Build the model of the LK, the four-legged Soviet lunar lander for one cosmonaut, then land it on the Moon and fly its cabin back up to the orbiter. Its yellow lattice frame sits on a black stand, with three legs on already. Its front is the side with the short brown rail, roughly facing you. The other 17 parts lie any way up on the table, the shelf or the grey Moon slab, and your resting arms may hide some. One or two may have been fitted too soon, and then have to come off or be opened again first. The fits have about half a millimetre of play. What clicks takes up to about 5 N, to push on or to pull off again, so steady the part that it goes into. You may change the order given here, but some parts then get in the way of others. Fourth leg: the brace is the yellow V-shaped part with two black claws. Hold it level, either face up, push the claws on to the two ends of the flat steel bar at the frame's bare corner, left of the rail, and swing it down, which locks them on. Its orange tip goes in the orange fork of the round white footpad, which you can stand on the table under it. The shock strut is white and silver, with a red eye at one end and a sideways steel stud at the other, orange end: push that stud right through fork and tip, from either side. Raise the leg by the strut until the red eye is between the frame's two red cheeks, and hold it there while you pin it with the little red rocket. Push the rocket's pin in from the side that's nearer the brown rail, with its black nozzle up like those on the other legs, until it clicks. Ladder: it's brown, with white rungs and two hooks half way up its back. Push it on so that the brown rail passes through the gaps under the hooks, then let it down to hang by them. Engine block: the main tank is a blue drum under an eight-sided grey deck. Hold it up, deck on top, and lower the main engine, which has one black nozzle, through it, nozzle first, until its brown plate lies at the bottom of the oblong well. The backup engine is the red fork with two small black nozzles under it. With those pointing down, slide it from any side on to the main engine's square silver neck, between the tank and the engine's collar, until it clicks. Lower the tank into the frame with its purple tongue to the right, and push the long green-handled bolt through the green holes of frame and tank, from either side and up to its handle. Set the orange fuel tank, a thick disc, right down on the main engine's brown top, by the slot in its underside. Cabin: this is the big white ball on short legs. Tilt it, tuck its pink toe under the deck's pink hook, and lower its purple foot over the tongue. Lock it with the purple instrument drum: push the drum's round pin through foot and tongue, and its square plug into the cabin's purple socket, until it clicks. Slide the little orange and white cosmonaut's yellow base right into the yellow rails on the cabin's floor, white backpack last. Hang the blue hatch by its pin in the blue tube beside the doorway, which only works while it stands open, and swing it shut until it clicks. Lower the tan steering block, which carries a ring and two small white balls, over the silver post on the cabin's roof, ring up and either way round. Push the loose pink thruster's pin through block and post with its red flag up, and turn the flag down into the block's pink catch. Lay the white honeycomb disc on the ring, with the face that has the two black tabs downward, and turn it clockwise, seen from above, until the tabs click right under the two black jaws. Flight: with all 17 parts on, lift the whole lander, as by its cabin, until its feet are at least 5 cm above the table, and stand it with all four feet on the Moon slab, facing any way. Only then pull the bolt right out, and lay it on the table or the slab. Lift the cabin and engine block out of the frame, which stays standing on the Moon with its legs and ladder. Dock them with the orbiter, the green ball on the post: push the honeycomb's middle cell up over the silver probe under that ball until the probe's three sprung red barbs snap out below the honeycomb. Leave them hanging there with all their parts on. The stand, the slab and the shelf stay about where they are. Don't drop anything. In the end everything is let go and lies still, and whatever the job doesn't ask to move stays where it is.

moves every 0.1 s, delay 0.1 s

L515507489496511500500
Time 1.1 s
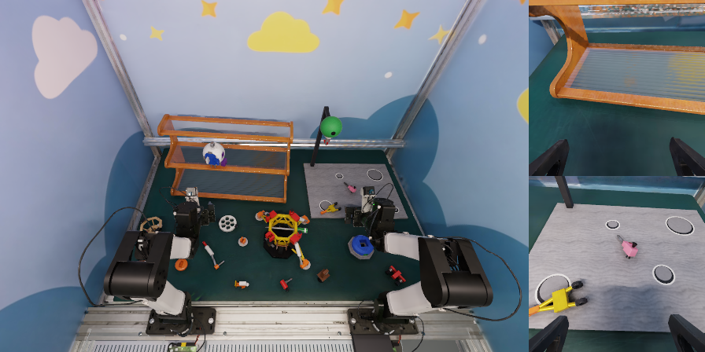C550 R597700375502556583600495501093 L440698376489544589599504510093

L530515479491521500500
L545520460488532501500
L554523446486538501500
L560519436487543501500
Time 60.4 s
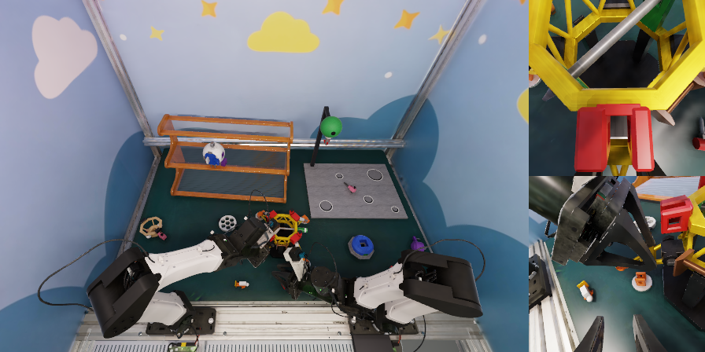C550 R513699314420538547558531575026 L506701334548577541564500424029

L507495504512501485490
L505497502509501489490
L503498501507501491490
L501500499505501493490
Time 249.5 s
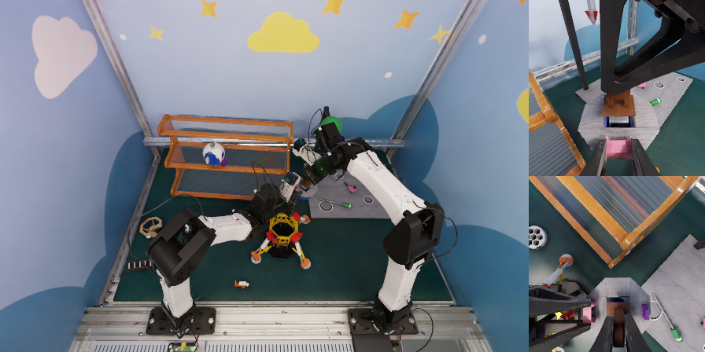C550 R540663382467587536573500568009 L535673374570525567570499428024

R499502499
R499502498
R499503498
R499503498
R499502498
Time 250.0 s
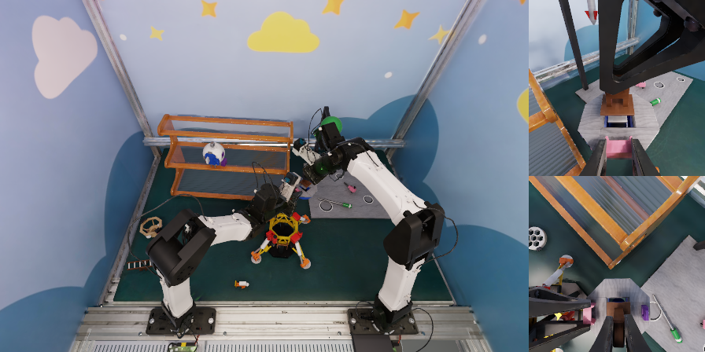C550 R540663382467587536573500568009 L535673374570525567570499428024

R499502498
R499502498
R499502498
R499502498
R499502498
R499502499
hold
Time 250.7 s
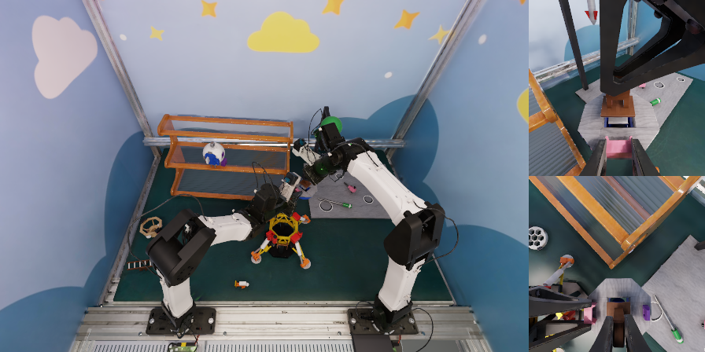C550 R540663382467587536573500568009 L535673374570525567570499428024

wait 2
R499504500
R499506501
R500508501
R500509502
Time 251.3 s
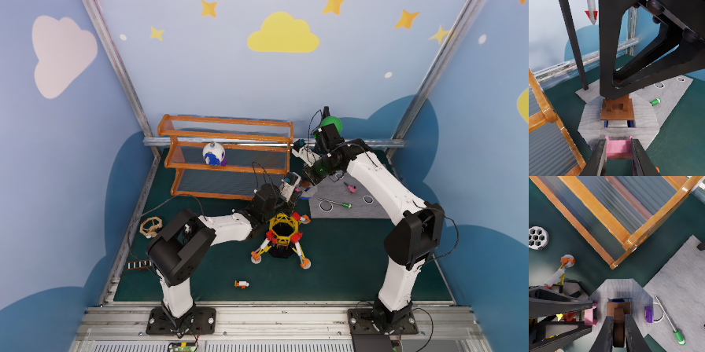C550 R540664382466587535573501568009 L535673374570525567570499428024

R501509501
R501509501
R501510501 L500498500
R501512502 L500498500
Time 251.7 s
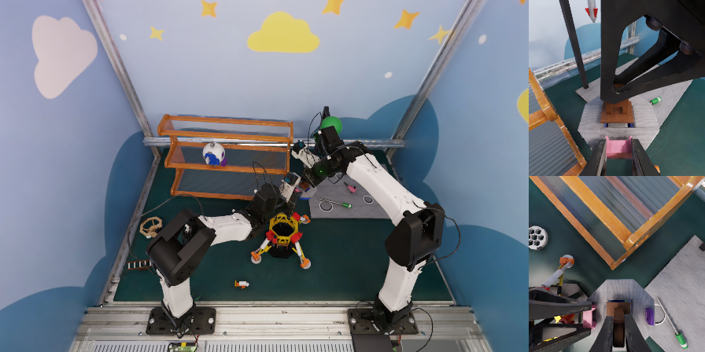C550 R540666382465586536573501569009 L535673374569526567570499429024

R502515502 L500497500
R502516502 L501496500
R503517502 L501495500
R503518503 L502493500503501498490
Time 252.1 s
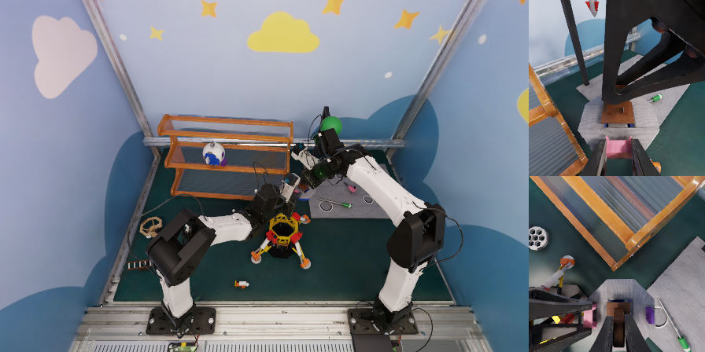C550 R539667381463586536572502569009 L534675374568529567570499429024

R504520503 L502492500503501497490
R504521503499501497491 L502490500503501497490
R505523503499501497491 L503489500504501497490
R506523502498501496491 L503487501504501496490
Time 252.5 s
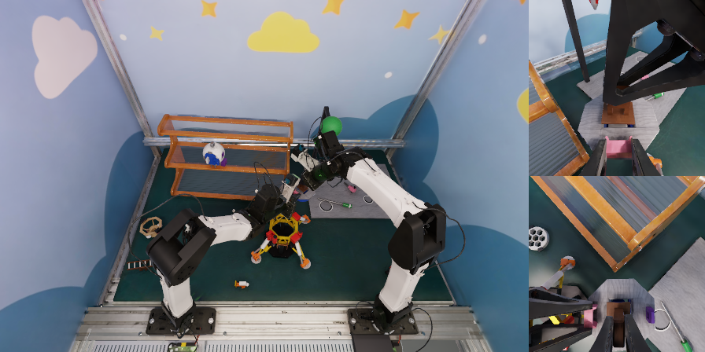C550 R539669381462585537572502569009 L534676374567531567571499429024

R506522502497501496491 L504485501505502495490
R506519502497501496491 L504484501505502495490
R506518501497501496491 L505483500505502495490
R506518501497501495491 L505483500505502495490
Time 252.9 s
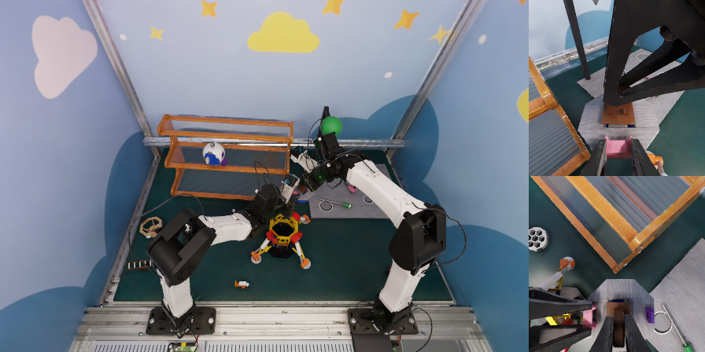C550 R538670381461584537572502570009 L533677374567532567571499430024

R507518501497501495491 L505483500505502495490
R507518501497501495491 L505483500505502495490
R507518501497501495491 L506483500506502495490
R507518501497501495491 L505483500505502495490
R507518501497501495491 L505483500505502495490
R507518501496501495491 L505483500505502495490
R507517501497502495491 L506483500506502495490
R507517501497502496491 L506482500506502494490
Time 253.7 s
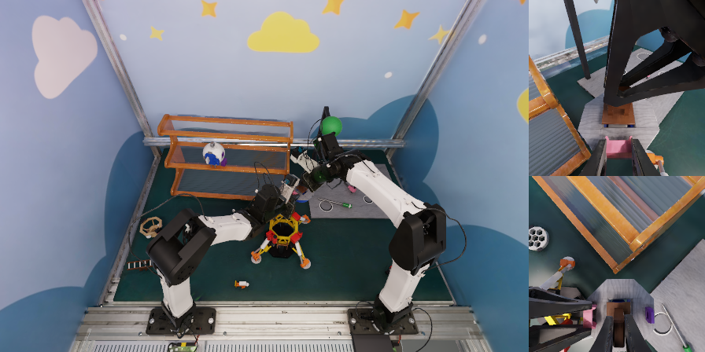C550 R538670381461584537571502570009 L533677374567532567571499430024

R507517501497502496491 L505482500506502494490
R507516501497502496491 L505481500506502494490
R507514501497502495491 L505480500506502494490
R507514501497502495491 L506480500506502494490
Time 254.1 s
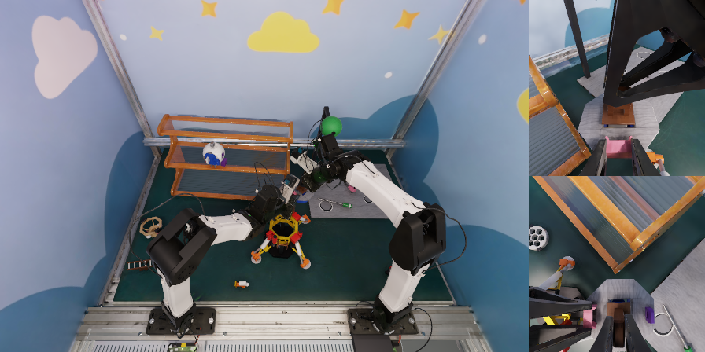C550 R538671381461585537571502570009 L533678374566533567571499430024

R507513501497502495491 L506479500506502494490
R507513501497502495491 L505479500506502494490
R507513501497502495491 L506479500506502494490
R507513501497502495491 L506479500506502494490
R507513501497502495491 L506479500506502494490
R507513501497502496491 L506479500506502494490
R507513501497502496491 L505479500506502494490
R507512501497502496491 L505479500506502494490
R507511501497502496491 L505479501506502494490
R507511501497502496491 L505478501506502494490
R505508501498501497491 L505479501506502494490
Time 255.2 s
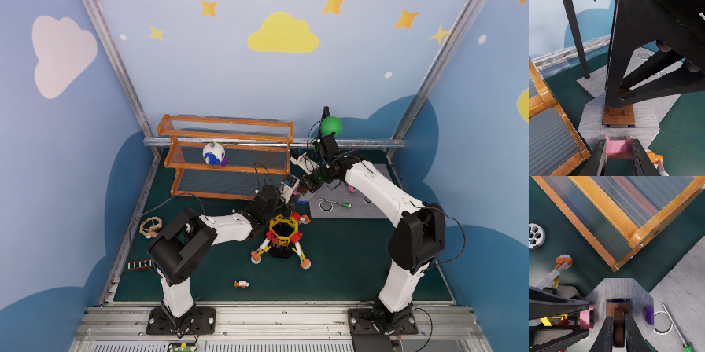C550 R540675382465587535572501569009 L535676374569529567570499428024

L501488501503500497490
R498492499 L498496501
R498492499 L498496501
R498492499 L498496501
R498492499 L498496501
R498492499 L499496501
R498492499 L499496501
R498492499 L498496501
R498493499 L498496501
R498493499 L498496501
R498493499 L499496501
R498493499501500502514 L498497501
R498493499501500502510 L499496501
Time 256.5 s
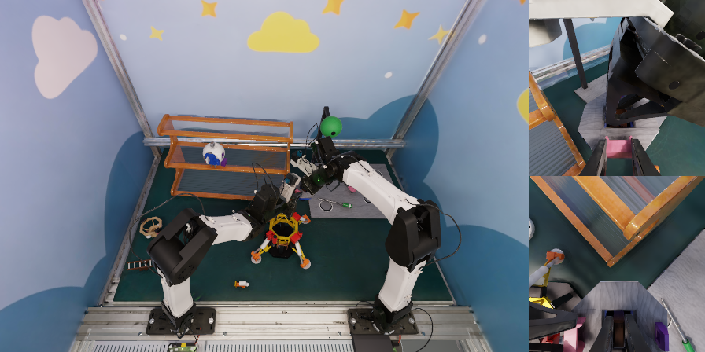C550 R541676382467588534572500569010 L535674374570526567569499428024

R498493499501500502508 L498497501
R497494499 L498501500
R497494499 L498501500
R497494499 L498501500
R498496498500500502500 L498501500
R499497496499500501500 L498501500
R502494495498502501500 L498502501
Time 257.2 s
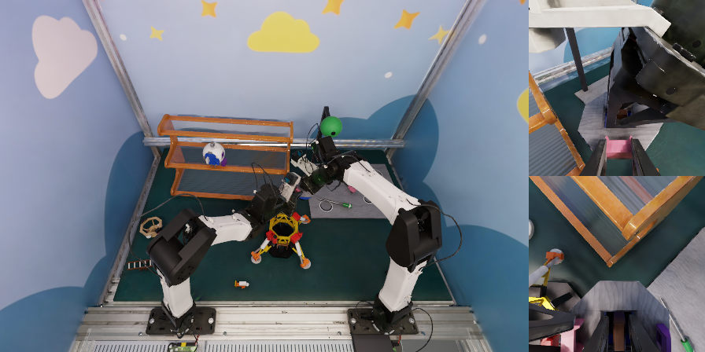C550 R541675382467588535573500569017 L535672374570524567569499428024

R505491494498505501500 L498503501
R514489487495512502500 L498504501
R522488480493518502500 L498504501
R536492466490528502500 L498506502499498502490
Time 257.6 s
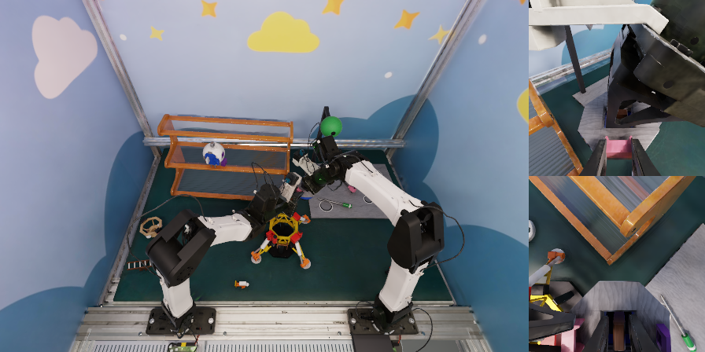C550 R543673380468588535577502564018 L537670372573522565567499426024

R547499454486535501500 L495511504497497503490
R557505444484540500500 L493514505497496504490
R565512436480544499500 L489513510497494504490
R567518434479545499500 L487513512497493504490
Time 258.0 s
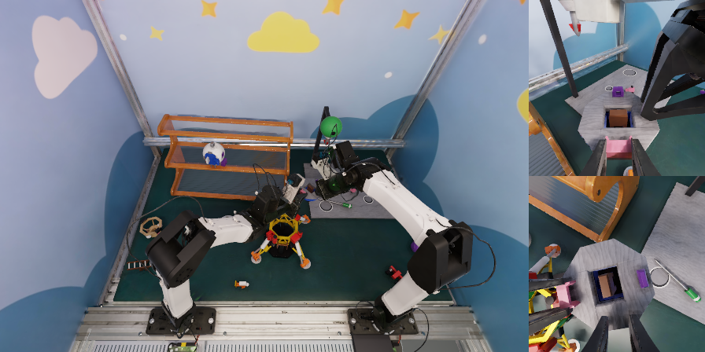C550 R559671365479591535594508534018 L538669371574521564566499425024

R563516438482545501500 L490514508496495504490
R560516443486544502500 L493517505496497505490
R557517445488544502500 L494518504495497505490
R555522446488542502506 L494519504495497505490
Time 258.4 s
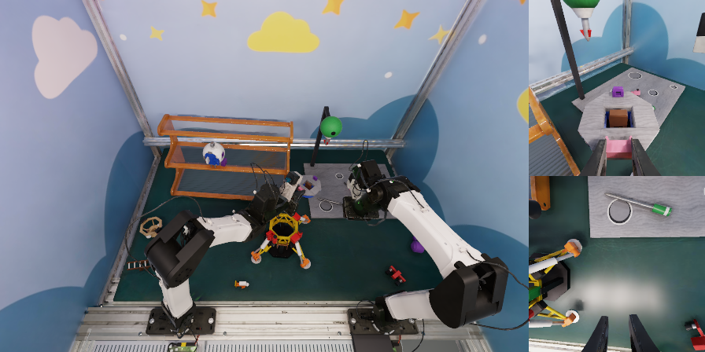C550 R579677346493596526599510488018 L537668372573519566567499426024

R552526447489540502506 L495519504495497505490
R552531449489538502512 L495519504495498505490
R552533450490536501509 L495519504495498505490
R552533455491535501513 L495519503495498505490
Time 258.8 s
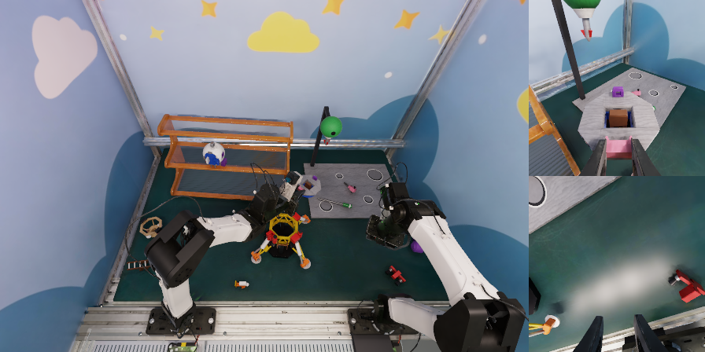C550 R598686328501599516584508447032 L537668373572519566568499426024

R551533459492534500509 L495519503495498505490
R544533466494530500511 L495519503495498505490
R538532472496526500506 L495519503495498505490
R522529481497515500500 L495519503495498505490
